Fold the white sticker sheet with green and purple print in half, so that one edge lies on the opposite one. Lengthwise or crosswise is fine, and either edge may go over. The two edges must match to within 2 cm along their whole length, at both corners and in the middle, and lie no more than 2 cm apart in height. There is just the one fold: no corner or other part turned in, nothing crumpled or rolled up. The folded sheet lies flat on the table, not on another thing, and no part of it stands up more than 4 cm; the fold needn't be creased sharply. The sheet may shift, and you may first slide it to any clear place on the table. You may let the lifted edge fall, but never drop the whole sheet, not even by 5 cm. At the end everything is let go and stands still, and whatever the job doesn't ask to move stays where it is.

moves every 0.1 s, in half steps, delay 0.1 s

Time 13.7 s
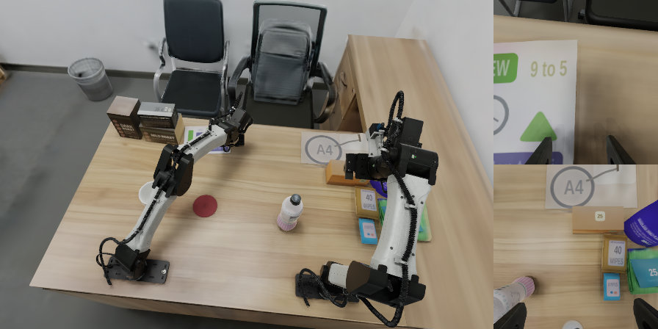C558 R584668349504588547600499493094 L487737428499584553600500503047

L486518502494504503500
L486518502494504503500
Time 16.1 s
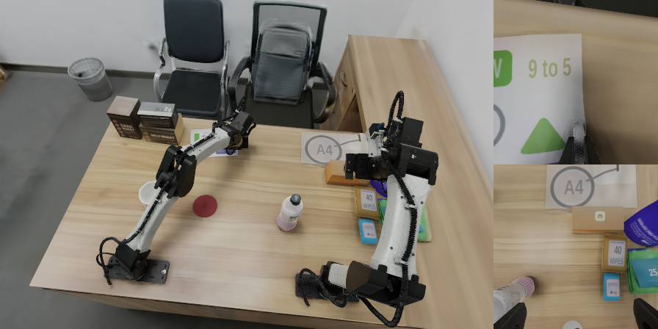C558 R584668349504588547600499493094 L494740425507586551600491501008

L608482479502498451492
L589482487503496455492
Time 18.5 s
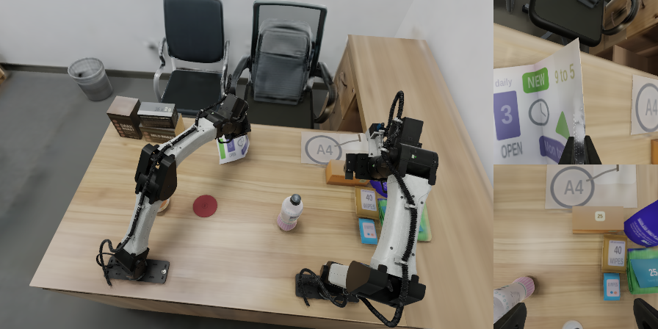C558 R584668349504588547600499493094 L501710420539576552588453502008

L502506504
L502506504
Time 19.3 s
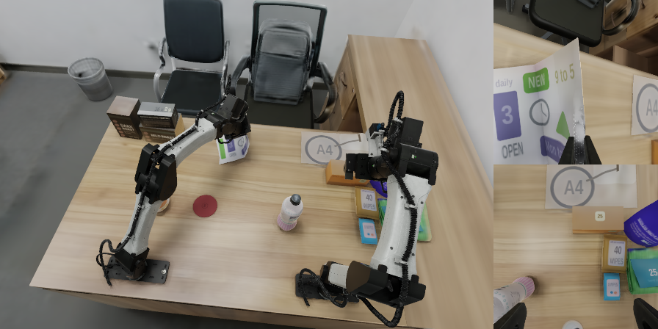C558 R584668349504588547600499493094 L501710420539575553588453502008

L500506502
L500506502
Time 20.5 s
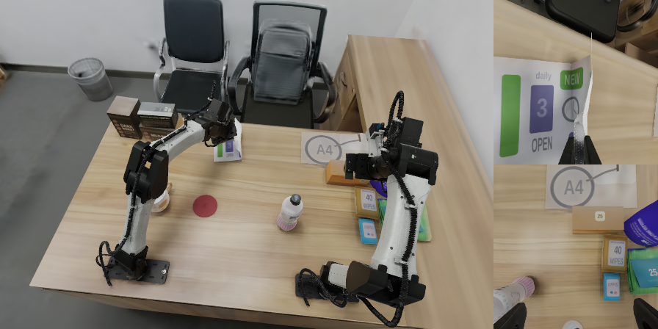C558 R584668349504588547600499493094 L487718420538578549588452508008

L455464497512506484492
L456480499511508489492
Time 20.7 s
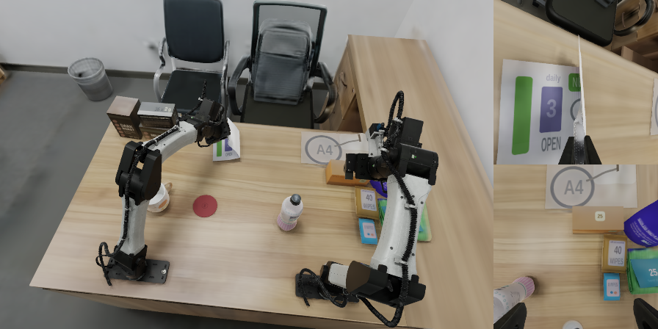C558 R584668349504588547600499493094 L482717420540576550586450507008

L458488499511508491492
L458494499513506492492
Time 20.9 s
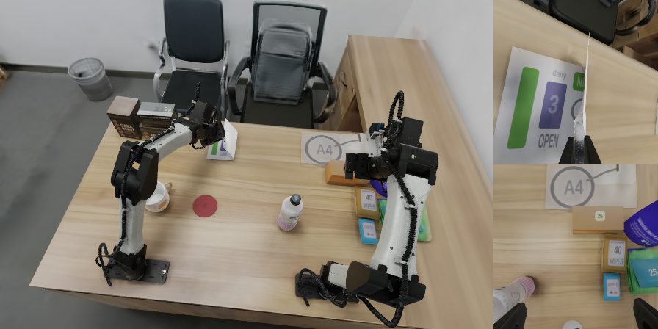C558 R584668349504588547600499493094 L477721420542576549585448508008

L458498499513506492492
L466500502513506492492
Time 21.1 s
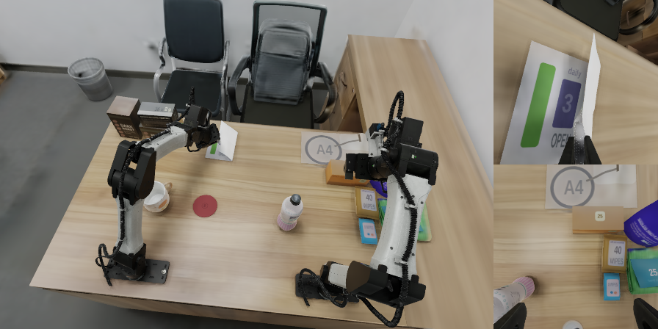C558 R584668349504588547600499493094 L472725420542577549585448508008

L474496505515506492492
L485492506515506494492
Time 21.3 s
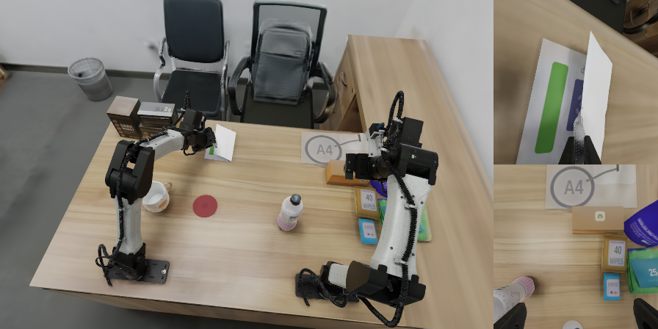C558 R584668349504588547600499493094 L468729419542576549585448508008

L497482504513508494492
L501482506514506496492
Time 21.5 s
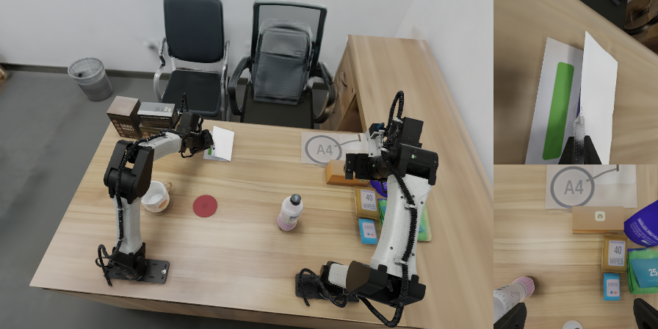C558 R584668349504588547600499493094 L466732419543575550585447507008

L503486506512506497492
L500498500508504497492
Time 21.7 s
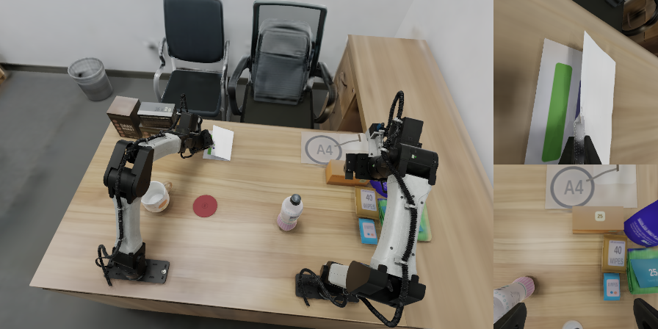C558 R584668349504588547600499493094 L466732420544574551584447505008

L498500500506504497492
L498502500
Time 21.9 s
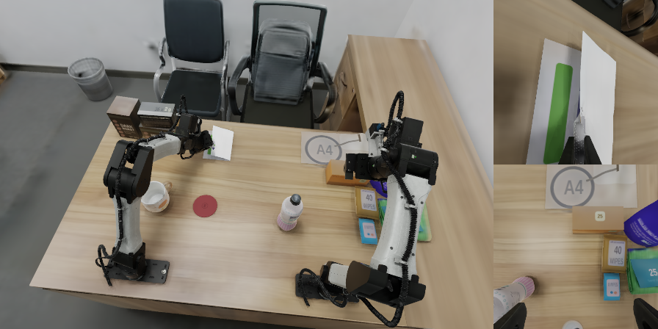C558 R584668349504588547600499493094 L466732420544573552584446504008

L498506500
L500510498502504500492
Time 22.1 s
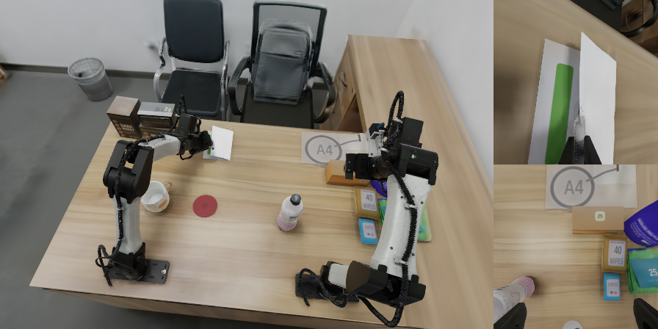C558 R584668349504588547600499493094 L466732420544573553584446504008

L500516496
L500516496
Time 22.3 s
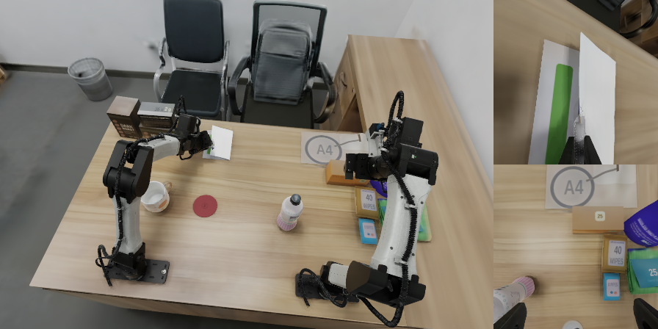C558 R584668349504588547600499493094 L465732421544572553584446503008

L500516496
L499514494
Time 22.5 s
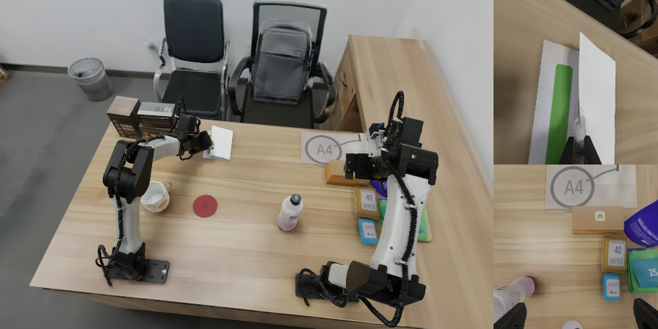C558 R584668349504588547600499493094 L465733421544572554584446503008

L501512494
L503512494
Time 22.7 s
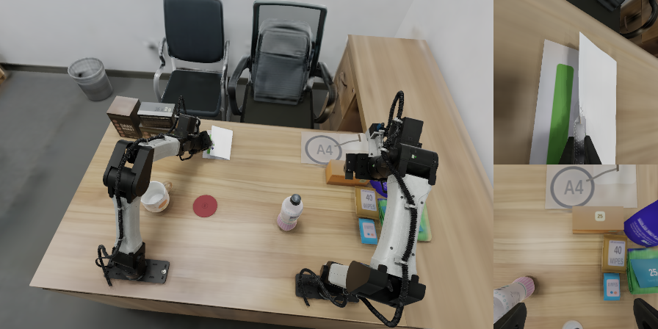C558 R584668349504588547600499493094 L465733421544572554584446502008

L501512494
L501510494
L501508494
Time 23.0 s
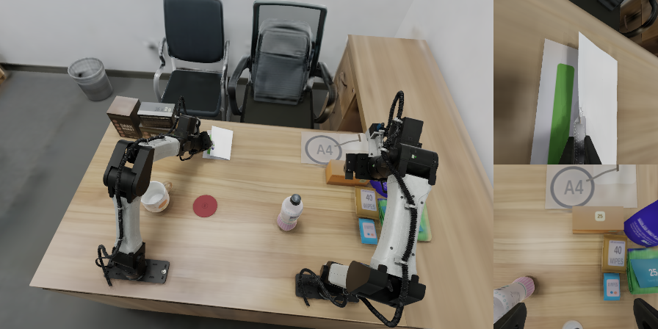C558 R584668349504588547600499493094 L465734420545572553584446502008

L502504498
hold
